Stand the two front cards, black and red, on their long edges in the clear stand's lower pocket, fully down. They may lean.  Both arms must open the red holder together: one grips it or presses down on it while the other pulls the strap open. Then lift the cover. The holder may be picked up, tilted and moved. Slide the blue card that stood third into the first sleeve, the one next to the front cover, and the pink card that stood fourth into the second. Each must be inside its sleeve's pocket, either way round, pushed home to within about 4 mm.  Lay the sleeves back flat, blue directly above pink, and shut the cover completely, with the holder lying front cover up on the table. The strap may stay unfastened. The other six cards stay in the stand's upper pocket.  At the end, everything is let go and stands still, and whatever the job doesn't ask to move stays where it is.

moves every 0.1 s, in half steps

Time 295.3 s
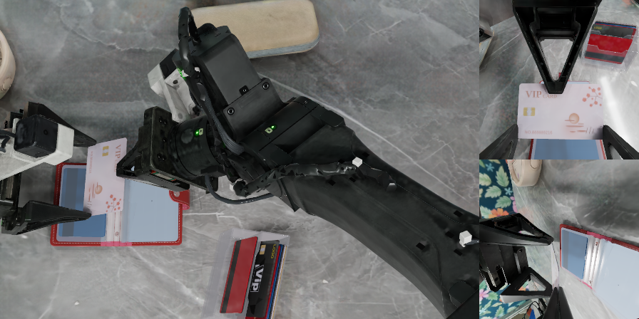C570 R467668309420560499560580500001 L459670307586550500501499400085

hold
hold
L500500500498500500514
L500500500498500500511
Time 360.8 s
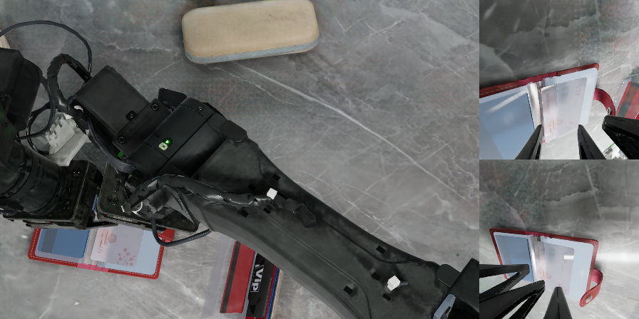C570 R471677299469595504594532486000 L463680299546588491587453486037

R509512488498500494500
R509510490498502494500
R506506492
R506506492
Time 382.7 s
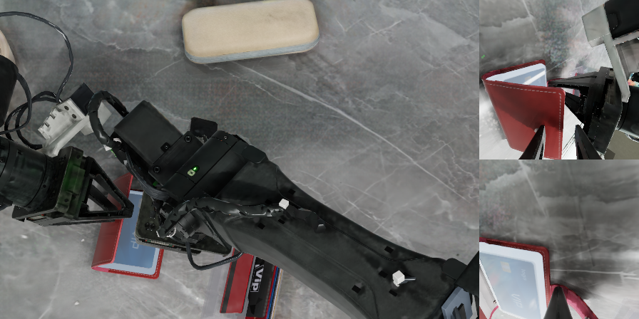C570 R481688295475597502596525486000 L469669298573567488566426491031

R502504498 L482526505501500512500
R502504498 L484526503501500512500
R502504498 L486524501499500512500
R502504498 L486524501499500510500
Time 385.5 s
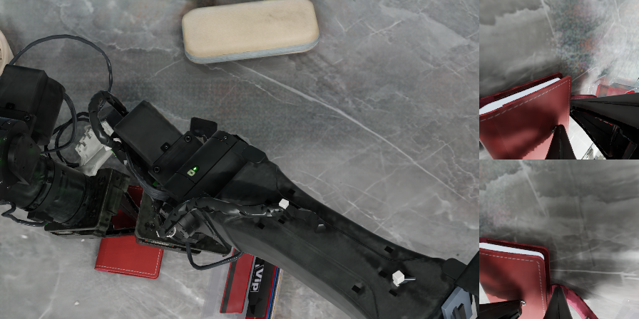C570 R481688296475597502596525486000 L474681297566574489573433488000

R502504498 L508512498494498492500
R502504498 L508512498494498492500
R502504498 L508512498494500492500
R502504498 L508512498494500494500
R502504500 L510512499494500494500
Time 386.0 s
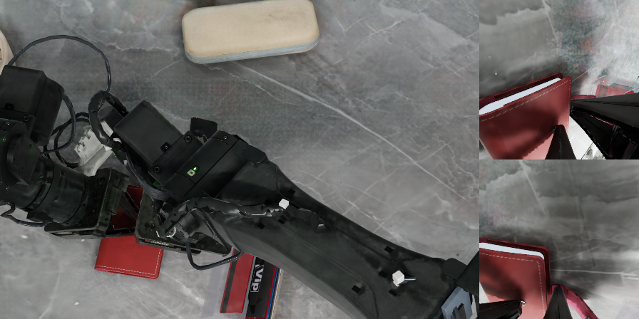C570 R481688296475597502596525486000 L474681297567573489573432489000

R502504500 L510512499496500494500
R502504498 L508510498496500494500
R502504498 L506510500
R502504498 L506510500
R502504498 L506510500
R502504498 L506510500
R502504498 L506510500
R502504500 L506510500
R502504498 L506510500
R502504498 L506510500
R502504498 L506510500
R506492498 L506510500
R508480498 L506510500
R508468498 L506510500
R510458497 L506510500
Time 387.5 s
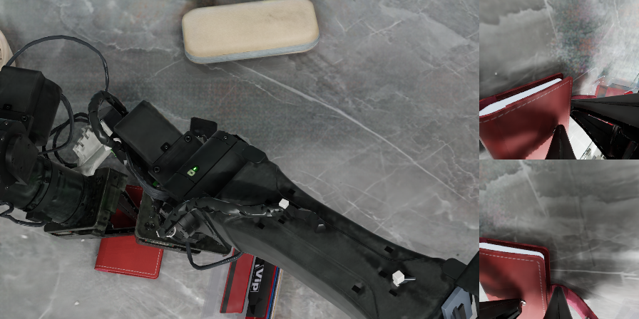C570 R481688296475597502596525486000 L474681297568573489572431490000

R514434497 L506510500
R518410497 L506510500
R526386497 L506510498
R530362500 L506508498
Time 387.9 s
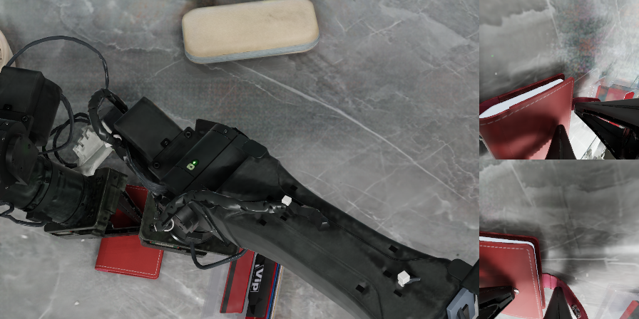C570 R484686294480598498597520485000 L474682297568573489572431490000

R532342506508500508514 L502494498
R522352507511500513513 L502494498
R524344507515500515510 L500484500
R528344504515500517513 L496470500
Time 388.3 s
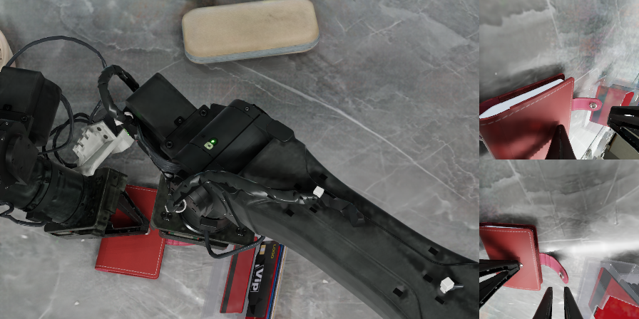C570 R488676294481598498597519484016 L474682297568573489572431490000

R536340504515498517513 L492458502
R528356506515500517521 L496458500
R530354504515498517515 L484432507500502492500
R532352500513498517508 L469410510503500490500
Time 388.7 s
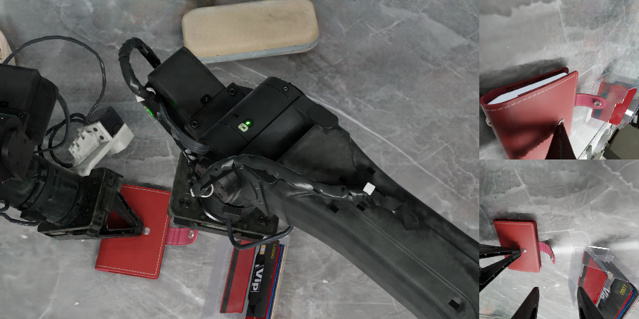C570 R493667295480598500597520484040 L473681297566574487574433491000

R524370497513498517500 L453394513505500490514
R516384499513498517500 L443390509509502488511
R508404496513498515500 L446392501511504489522
R502414496511498515500 L452396497513504487514
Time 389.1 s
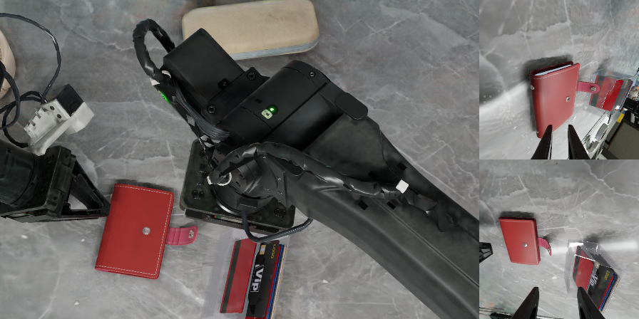C570 R496661295480598500597520485040 L462673300566574489574433492021

R500416496511498515500 L464400496513504487508
R498416498513498515500 L482410495513504487500
R498422500513500515500 L488416497513504487514
R500436500511500513500 L490418497513504489514
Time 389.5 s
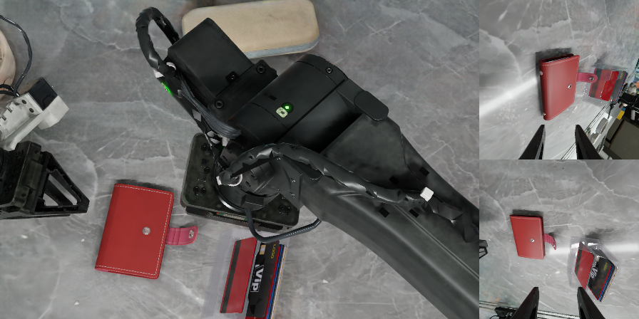C570 R496653295476597504596525486040 L457669300567574489573432490035

R500460500506500508500 L488416501515502489508
R500486500 L488420501515502489500
R500506500 L490422499513502489500
R502510500 L492422502513502489500
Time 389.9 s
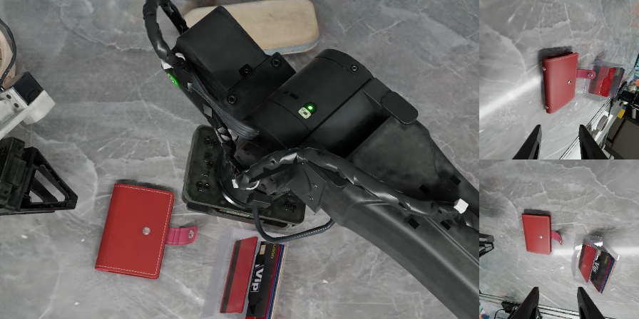C570 R496649295472596506595528487040 L453666300567573490572432488039

R500510500 L494424502513500489500
R500510500 L494426502513500489500
R500510500 L498432498511500489500
R500510500 L502432500511500489500
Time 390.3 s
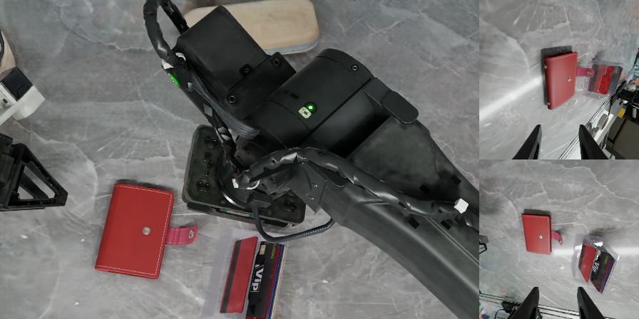C570 R496649295472596506595528487040 L451665300567573490572432487039

R500510500 L506436500511500489500
R500510500 L508436500511500489500
R500510500 L508438500511500489500
R500508500 L508438500511498489500
